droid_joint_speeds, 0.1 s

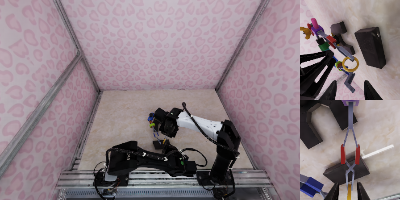R joints 51 104 84 -65 5 78, 233 -37 110, 11 2 -99, -46 -89 -7, 26. L joints -88 110 77 -62 -56 16, 150 -23 113, 82 9 -56, -56 32 -76, 42. Camera -133 67 872, 66 0 -75, -1 -100 -1

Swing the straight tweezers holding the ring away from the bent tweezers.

[0.00, 0.01, -0.09, 0.11, 0.00, -0.01, 0.72, 0.00, 0.00, 0.00, 0.00, 0.00, 0.00, 0.55]
